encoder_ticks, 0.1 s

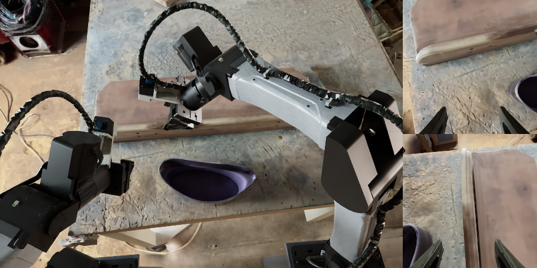R joints 37 115 95 -42 -30 -42, 335 80 136, 3 64 -76, 100 -6 -1, 61. L joints -25 48 37 -43 -7 -9, 224 196 133, 58 -15 -80, -24 -97 1, 62. Camera 5 7 705, 43 0 -90, -7 -100 -3
2468,3351,3123,1574,1710,1574,61,1761,2593,2474,1558,1973,1947,62

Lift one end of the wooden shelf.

2480,3381,3156,1567,1689,1559,61,1761,2593,2474,1558,1973,1947,61
